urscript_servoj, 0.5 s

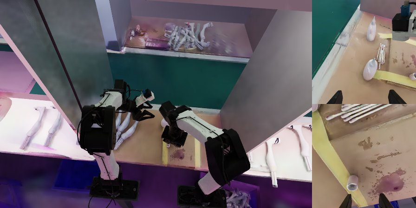R joints 33 90 58 -60 -1 50, 208 -50 58, -4 0 -100, -30 -95 1, 37. L joints 3 99 63 -41 58 67, 338 67 117, 16 -84 -52, -96 -26 13, 58. Camera -158 19 902, 57 3 -82, 9 -100 3
servoj([0.5739, 1.5622, 1.0049, -1.0426, -0.0179, 0.8751]) # right
rq_move(156) # right
servoj([0.0558, 1.7343, 1.0955, -0.7220, 1.0105, 1.1754]) # left
rq_move(98) # left

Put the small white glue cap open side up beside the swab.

servoj([0.6471, 1.6201, 1.0264, -0.9831, -0.0015, 1.1659]) # right
rq_move(154) # right
servoj([0.0548, 1.9631, 1.1800, -0.8581, 1.1558, 1.6078]) # left
rq_move(100) # left
